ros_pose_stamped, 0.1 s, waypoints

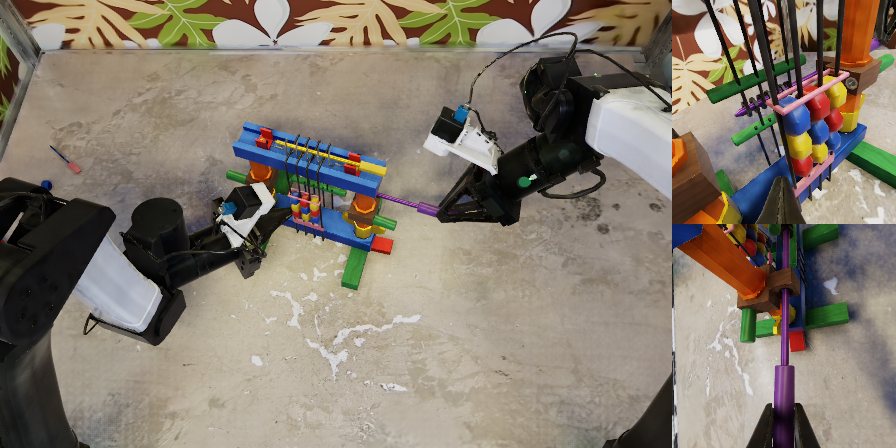R 339 -142 115, -8 68 -73, 87 -32 -39, 14. L 360 77 68, 55 -81 -19, -83 -53 -16, 0. Camera -6 -5 720, 48 1 -88, 1 -100 -1
right_pose: {position: {x: 0.3389, y: -0.1418, z: 0.1153}, orientation: {x: -0.797, y: -0.479, z: -0.151, w: 0.335}}
right_gripper: {position: 0.0135}
left_pose: {position: {x: 0.3603, y: 0.0772, z: 0.0681}, orientation: {x: 0.650, y: -0.414, z: 0.585, w: 0.250}}
left_gripper: {position: 0.0000}

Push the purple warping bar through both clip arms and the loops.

right_pose: {position: {x: 0.3456, y: -0.1256, z: 0.1161}, orientation: {x: -0.796, y: -0.482, z: -0.153, w: 0.334}}
right_gripper: {position: 0.0000}
left_pose: {position: {x: 0.3601, y: 0.0772, z: 0.0681}, orientation: {x: 0.651, y: -0.411, z: 0.587, w: 0.250}}
